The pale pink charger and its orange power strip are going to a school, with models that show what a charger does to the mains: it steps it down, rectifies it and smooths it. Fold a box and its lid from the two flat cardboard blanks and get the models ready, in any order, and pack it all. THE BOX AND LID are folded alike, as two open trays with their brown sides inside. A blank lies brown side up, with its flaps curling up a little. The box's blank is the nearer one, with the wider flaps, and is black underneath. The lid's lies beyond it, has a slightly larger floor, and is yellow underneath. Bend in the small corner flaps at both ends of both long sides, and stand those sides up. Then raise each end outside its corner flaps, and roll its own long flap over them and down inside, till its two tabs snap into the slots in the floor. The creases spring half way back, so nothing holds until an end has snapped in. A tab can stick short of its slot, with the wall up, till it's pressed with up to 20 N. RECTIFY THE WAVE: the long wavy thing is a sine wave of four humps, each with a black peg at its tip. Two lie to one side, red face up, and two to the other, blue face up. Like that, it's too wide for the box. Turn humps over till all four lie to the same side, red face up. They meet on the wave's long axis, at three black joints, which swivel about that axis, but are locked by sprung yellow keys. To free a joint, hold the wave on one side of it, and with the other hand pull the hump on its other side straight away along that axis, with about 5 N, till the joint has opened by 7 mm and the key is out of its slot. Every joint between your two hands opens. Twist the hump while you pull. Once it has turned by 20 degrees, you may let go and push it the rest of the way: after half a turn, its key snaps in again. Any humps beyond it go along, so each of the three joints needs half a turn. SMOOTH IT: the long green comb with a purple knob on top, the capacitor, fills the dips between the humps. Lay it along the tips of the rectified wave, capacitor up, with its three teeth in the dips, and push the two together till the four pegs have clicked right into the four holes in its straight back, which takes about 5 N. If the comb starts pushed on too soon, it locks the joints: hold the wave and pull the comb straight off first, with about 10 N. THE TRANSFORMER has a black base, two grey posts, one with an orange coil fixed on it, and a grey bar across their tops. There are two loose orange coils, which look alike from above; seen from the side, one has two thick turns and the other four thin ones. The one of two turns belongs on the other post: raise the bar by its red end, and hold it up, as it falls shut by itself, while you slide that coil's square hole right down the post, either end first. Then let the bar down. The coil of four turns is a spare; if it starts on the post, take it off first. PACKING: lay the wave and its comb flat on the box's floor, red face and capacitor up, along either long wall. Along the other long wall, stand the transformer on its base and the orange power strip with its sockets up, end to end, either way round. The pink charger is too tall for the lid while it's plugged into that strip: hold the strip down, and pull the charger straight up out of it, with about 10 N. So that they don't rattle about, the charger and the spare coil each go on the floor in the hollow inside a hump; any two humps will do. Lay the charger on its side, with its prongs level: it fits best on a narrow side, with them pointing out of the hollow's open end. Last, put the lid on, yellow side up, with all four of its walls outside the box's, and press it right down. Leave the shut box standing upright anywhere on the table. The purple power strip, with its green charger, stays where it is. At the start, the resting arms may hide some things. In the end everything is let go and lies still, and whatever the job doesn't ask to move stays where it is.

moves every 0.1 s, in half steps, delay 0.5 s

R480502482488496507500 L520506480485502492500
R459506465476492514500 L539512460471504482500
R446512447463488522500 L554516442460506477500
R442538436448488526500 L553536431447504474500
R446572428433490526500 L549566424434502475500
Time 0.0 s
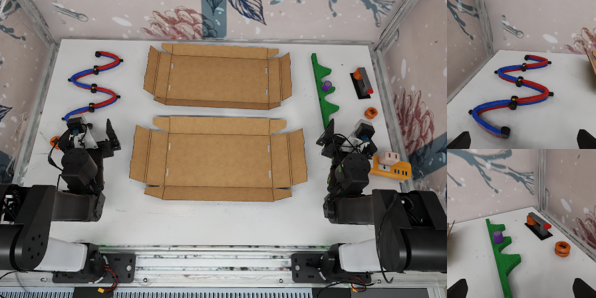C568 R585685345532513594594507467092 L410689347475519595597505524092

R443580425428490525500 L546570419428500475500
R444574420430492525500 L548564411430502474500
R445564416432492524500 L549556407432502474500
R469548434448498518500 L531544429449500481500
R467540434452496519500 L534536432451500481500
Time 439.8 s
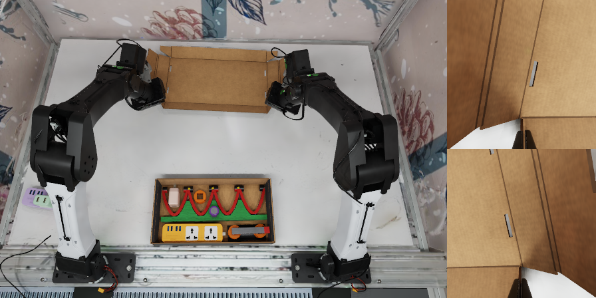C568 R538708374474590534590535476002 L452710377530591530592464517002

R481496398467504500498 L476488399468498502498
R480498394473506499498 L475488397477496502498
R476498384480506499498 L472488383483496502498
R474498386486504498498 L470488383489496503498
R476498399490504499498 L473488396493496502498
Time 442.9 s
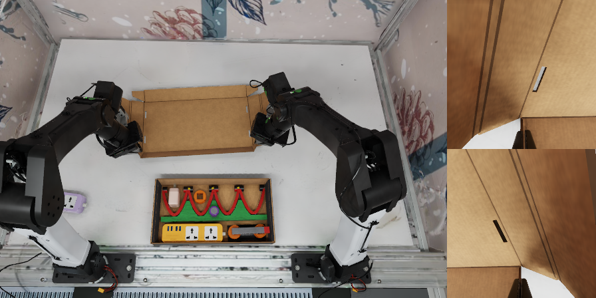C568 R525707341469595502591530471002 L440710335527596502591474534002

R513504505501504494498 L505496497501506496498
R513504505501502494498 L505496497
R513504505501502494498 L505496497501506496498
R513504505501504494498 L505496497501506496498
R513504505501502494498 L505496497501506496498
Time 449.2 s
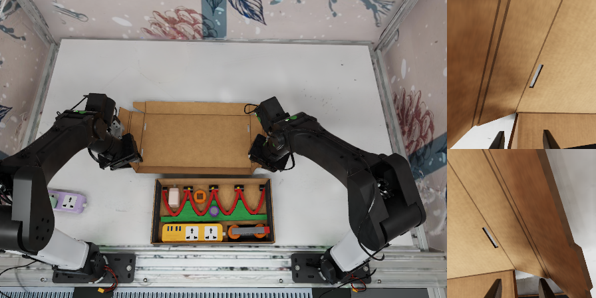C568 R525708325478598503588521458033 L438708325529596501591473532033

R483494551502440517509 L490512553494534500509
R479488565505440520505 L489508567500534498505
R479484575509438523509 L489506576502536499509
R478482577509436523509 L488508571500538498509
R478484569507438522505 L489510565499536498505
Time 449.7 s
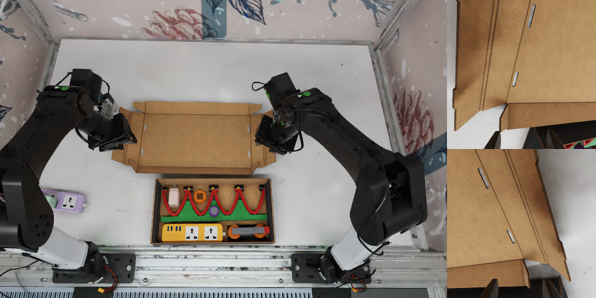C568 R528696333478597504591522466041 L436694334531595504592469523042

R479486565507440522509 L488512563499536498509
R481486565507440522508 L488512563497536497509
R480486563507442522500 L488512563499534498505
R479494557507446522506 L490520555498528500506
R477498542507452520506 L491528537496524499506
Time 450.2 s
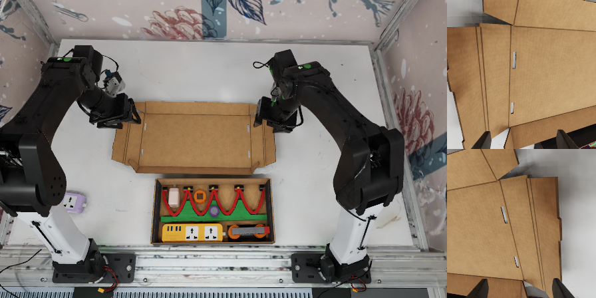C568 R529696349475597501596524484056 L436693350534594502594466504057

R475500533507456520500 L492530531496520501500
R475500527507460520500 L492532525496516501500
R476498523507464520500 L491530518496512501500
R476506512505468520500 L492536506493508502500
R476512504504472517500 L492542500493506502500
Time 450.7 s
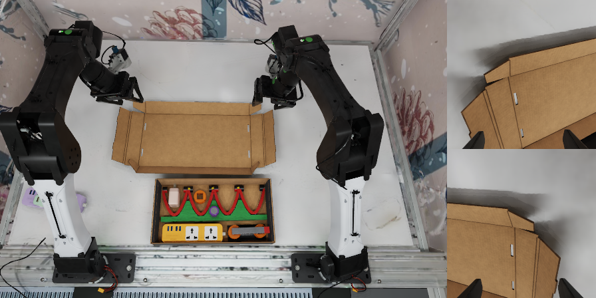C568 R530694366473596501596527502068 L435691367536593502592464486069

R475516500504472517500 L492546498493504502500
R473518501504474517500 L492550500493504504500
R472522503506474518500 L493552502493504504500
R471520507508474518500 L495552505495504505500
R471514507508474518500 L495552503495504505500
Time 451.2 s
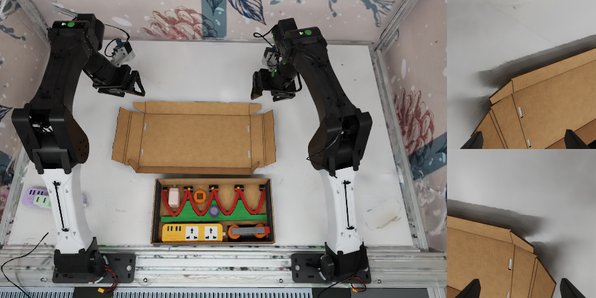C568 R529695372472596502595528509070 L435692372537593502591464479071

R471500509510474519500 L494548499495504505500
R471496509510474519500 L494542499493504504500
R471496507508474518500 L494536499495504505500
R472496505508474518500 L494532500495504505500
R472496505508474518500 L494532500495504505500
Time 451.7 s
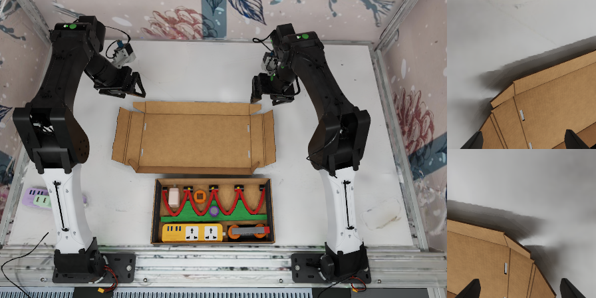C568 R530700371472596499596528509070 L435695373537593502591464479071

R472496505508474518500 L494532500495504505500
R472496505508474518500 L494532500495504505500
R472496505508474518500 L494532500495504505500
R474496506508476517500 L494528500495504503500
R478496505507478514500 L496518501
R484496504506482510500 L496504501
R487496503506484508500 L496496501
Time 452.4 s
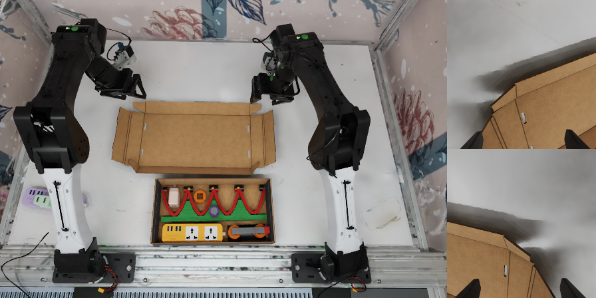C568 R529700371472596500595528509070 L435697372537593501591464479071

R489496501504486507500 L496496501
R490498499504486507500 L496496501
R490498498504486507500 L496496501
R490498498504486507500 L496496501
R490498498502486507500 L496498499
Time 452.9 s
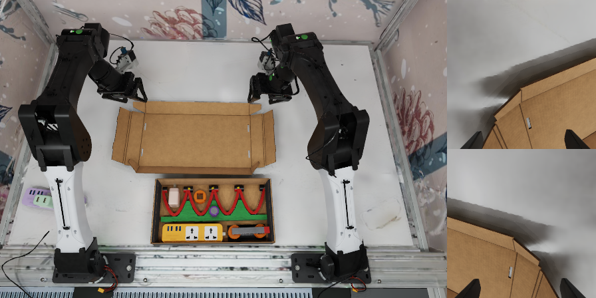C568 R527700372468595500594532514070 L435701372537593498591464479071

R491496496503486505500
R493496496503486505500 L496498499
R492496498503486505500 L496500499
R492496498503486505500 L496498499
R492496498503486505500
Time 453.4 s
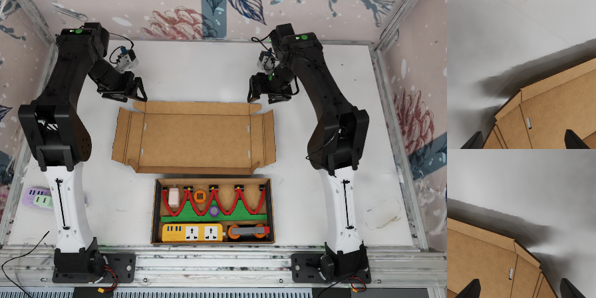C568 R527700372467594500593533515070 L435701373537593499591464479071

R493498496503488505500 L496498499
R493498494501488504500
R493500494501488504500
R493500494501490504500
R493500494501490504500
R493500494501490504500
R493500494501490504500
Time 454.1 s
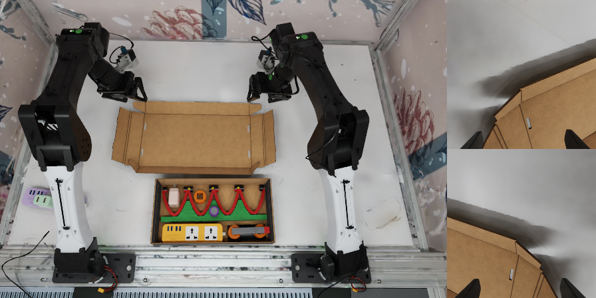C568 R527700373467594501593533516070 L435701373537593499591464479071

R495500495501490504500
R495500495501492504500
R486512498503492505500 L507514504504500501500
R479522501505494505500 L513526507
R479522501505494505500 L515528508506500501500
